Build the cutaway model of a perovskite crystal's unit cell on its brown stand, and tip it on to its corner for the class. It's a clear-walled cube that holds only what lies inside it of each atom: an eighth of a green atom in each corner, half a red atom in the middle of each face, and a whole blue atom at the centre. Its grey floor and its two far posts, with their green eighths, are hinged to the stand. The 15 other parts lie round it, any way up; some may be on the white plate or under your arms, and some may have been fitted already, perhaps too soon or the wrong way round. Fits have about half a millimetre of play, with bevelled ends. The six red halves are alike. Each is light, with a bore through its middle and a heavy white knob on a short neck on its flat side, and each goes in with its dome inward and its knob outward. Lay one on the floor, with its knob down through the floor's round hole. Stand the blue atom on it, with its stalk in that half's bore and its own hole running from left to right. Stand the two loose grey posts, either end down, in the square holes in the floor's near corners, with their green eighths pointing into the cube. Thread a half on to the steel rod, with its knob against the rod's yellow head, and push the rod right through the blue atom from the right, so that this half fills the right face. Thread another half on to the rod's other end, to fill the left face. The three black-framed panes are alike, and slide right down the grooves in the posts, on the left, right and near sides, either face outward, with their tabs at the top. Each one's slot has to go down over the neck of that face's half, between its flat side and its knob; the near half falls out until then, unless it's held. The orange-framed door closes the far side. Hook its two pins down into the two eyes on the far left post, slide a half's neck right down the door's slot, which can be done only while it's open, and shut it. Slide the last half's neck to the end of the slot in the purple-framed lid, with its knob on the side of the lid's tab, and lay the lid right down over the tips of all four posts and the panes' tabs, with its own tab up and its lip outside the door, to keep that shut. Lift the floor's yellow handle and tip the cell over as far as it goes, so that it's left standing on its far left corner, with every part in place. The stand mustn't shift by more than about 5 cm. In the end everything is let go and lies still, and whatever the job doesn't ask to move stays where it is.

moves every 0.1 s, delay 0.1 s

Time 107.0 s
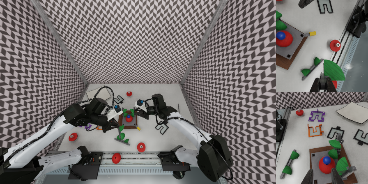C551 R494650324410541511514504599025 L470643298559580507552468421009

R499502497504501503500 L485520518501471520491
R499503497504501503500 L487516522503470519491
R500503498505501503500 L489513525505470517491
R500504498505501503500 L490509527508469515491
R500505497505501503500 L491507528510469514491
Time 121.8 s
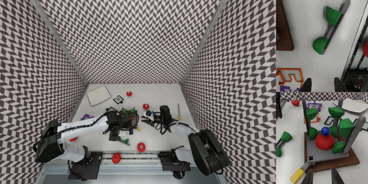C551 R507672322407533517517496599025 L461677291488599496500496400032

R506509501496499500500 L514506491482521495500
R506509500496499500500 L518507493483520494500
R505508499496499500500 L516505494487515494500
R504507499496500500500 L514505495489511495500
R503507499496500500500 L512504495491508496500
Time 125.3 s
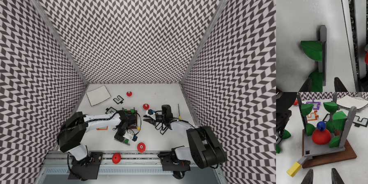C551 R510674324407533516517500598025 L469691289491596474468472409032

L501511497
L501511496500500500500
L500511495
L500510495
L500507495
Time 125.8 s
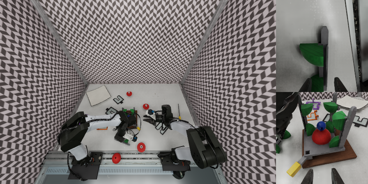C551 R510674324407533516517500598025 L468694288490596473468472409032

L502505497
L502504497
L501504497
L501504497
L501503498
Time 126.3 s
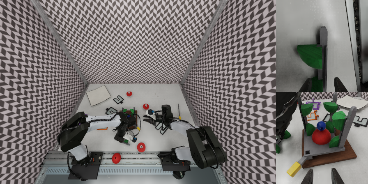C551 R510674324407533516517500598025 L469695288491596474468472409032

L502502499
hold
hold
hold
hold
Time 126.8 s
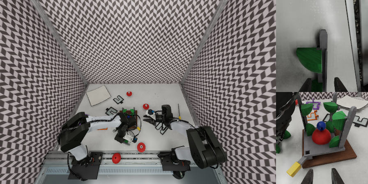C551 R510674324407533516517500598025 L469695287491596474469473409032

L499501499
L499502499
L499503499
L500504499
L500505499
L500505499
L501505499
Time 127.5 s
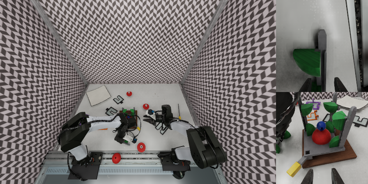C551 R510674324407533516517500598025 L468697287491596474468472409032

L501505499
L501505499
L500505499
L501504500
L501502500
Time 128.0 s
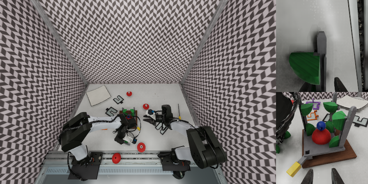C551 R510674324407533517518500598025 L468698286491596474468472409032

hold
hold
hold
hold
L500500500499500500468
L500500500499500500468
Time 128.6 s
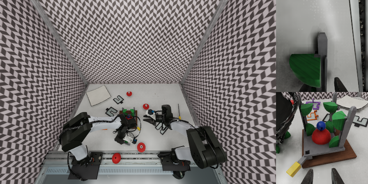C551 R510674324407533517518500598025 L469699286491596474468472409013

L500500500499500501487
L500500501500500501487
L500500501500500500487
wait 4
L500491501
L500483501
L500475501
L500470500
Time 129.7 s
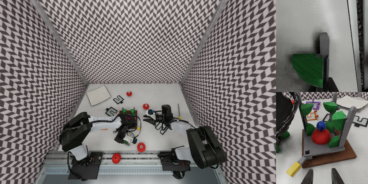C551 R510674324407533517518500598025 L469697286490596473469471409014

L499466499
L498463499
R499496501499501499500 L495457495498499497490
R497492501 L491453491495498495490
R494481501498503498500 L491441486491497489490
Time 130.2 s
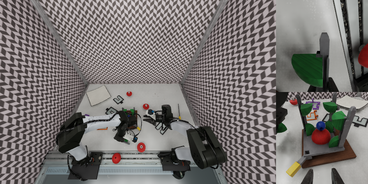C551 R510674324407533517518499598025 L469688286491596472469470410014

R491472501497504498500 L492431484489496483490
R491464501496506499500 L498429487489496477490
R493462502496507499500 L502433488490497474490
R495463498495508500500 L508441493492498472490
R496463496495507500500 L512446498494498471490
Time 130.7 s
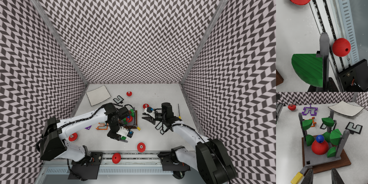C551 R507660324409534523523497597025 L469665284517591462468468411014

R498461493495507501500 L517449505497499470490
R499459493496507502500 L520450510500499469490
R500458490497507503500 L524452516502500468490
R501458488497507503500 L526452521504500467490
R501460488498507503500 L527456528506500467490
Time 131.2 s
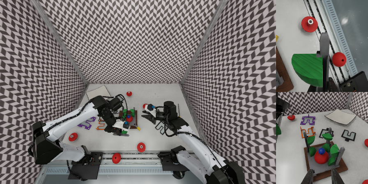C551 R507646320409531529529497596025 L473652289542581460465474410014

R500461488499506504500 L528459533508500469490
R500471492499505503500 L524468528507501474490
R499475493499505503500 L524474531507501476490
R498476494500504503500 L523478534507501478490
R497475494501504503500 L523478537508501478490
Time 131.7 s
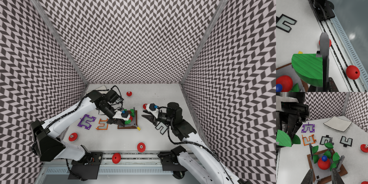C551 R506634314410526534534497594025 L481644302564568464463486408014

R498477497501503503500 L519479528508501481490
R498481500501503502500 L516481523508501484490
R497485501 L514483520508501486490
R496486500501501502500 L513485522507501487490
R496485500 L511487521507501488490
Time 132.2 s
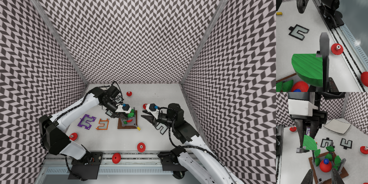C551 R505631312410525535536498593025 L485643311571562467463493407014

R497485500 L510486517506501488490
R497484500502501502500 L509485514506501489490
R497483500503501502500 L509484513506501489490
R497483501503501502500 L509484514507501489490
R497484501502501502500 L508485514507501490490
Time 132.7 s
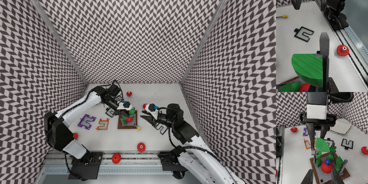C551 R504630312410525535536498593025 L486644315574559468464495407014

R497485501502501502500 L508485512506501490490
R498485501502501502500 L507485509506501491490
R498486501502501502500 L506484506506501491490
R499486502503501502500 L505484505506501492490
R499486502503501502500 L505484505505501492490
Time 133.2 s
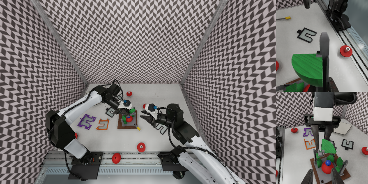C551 R504629312410525535536498593025 L487644317575558468464496407014

R499486502503501502500 L505484504505501492490
R499488501 L504486504505501493490
R499492501 L503489502504501495490
R500496501 L501491501503501497490
R500498501 L500493500
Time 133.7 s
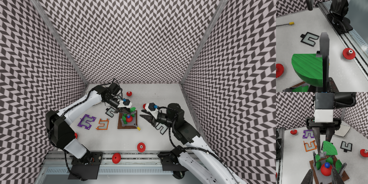C551 R504627312410523536536497593025 L489642319578555469463501407014

R500498501 L499496499
R500498501 L498499498
L498499498
L498499498
L499500498
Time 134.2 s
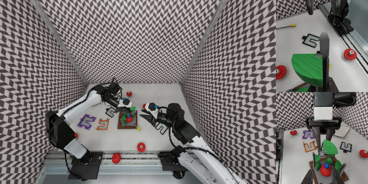C551 R504626312410522536537497593025 L489641319579554470462503407014

L499501498
L499502499
L499502499
L499502499
L499502499
L499502499
R495498504501501502500 L500502499
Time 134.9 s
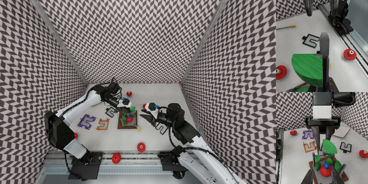C551 R504626312410522536537496593025 L489640319579554470462504407014

R490495508503502505500 L500502500
R486500508502502505500
R485508507500501503500
R490514506
R491514506497502500500
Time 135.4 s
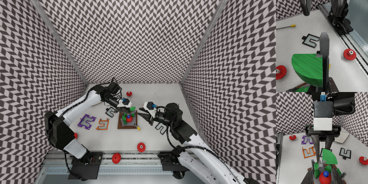C551 R499624314409517537537495593025 L488640319579554470462503407014

R491512506
R493512504
R493514505
R493514504
R492514503
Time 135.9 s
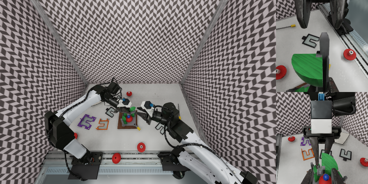C551 R497624315409515538537495593025 L488640319579554470462503407014

R493515503497500498500
R493516503497500498500
R494515502497500498500
R496513501
R498511501
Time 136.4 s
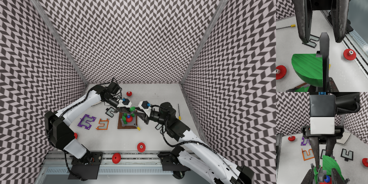C551 R494626316409517537537496593025 L488640319579554470462503407014

R499510501
R499511500
R499511500
R499511500
R500508500
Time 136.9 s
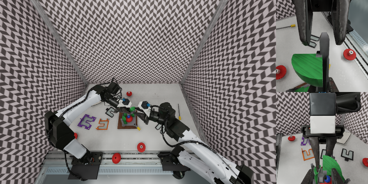C551 R494627316409518537537497593025 L488640319579554470462503407014

R500504500
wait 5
R500500499
R499501499502500500500
hold
hold
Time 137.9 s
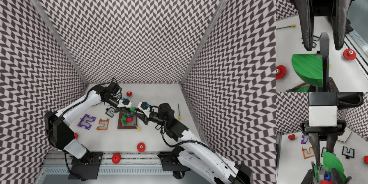C551 R493629315409519537537497593025 L488640319579554470462503407014

R501497501
R501497501
R501497500
R501498500
hold
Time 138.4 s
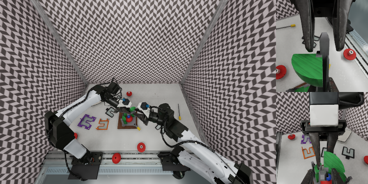C551 R493629315409518537537497593025 L488640319579554470462503407014

hold
hold
hold
hold
R500500500500500500475
R500500500500500500475
